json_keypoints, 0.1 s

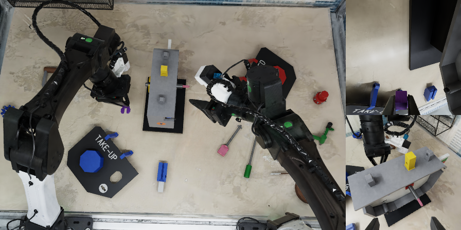R 329 -77 254, 44 73 -52, 86 -50 3, 57. L 350 132 105, -21 -32 -93, -7 -94 34, 11. Camera 33 -11 1002, 30 0 -95, 3 -100 1
{"right": {"points": [275.5, -164.4, 315.8, 295.5, -57.0, 252.8, 362.3, -96.0, 255.0]}, "left": {"points": [375.1, 170.0, 216.2, 349.4, 117.1, 110.5, 351.5, 146.4, 99.9]}}

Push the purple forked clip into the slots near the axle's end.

{"right": {"points": [275.4, -164.4, 315.9, 295.2, -56.9, 252.8, 362.6, -96.4, 255.1]}, "left": {"points": [380.1, 176.4, 219.8, 356.0, 111.2, 121.4, 361.0, 127.7, 111.3]}}
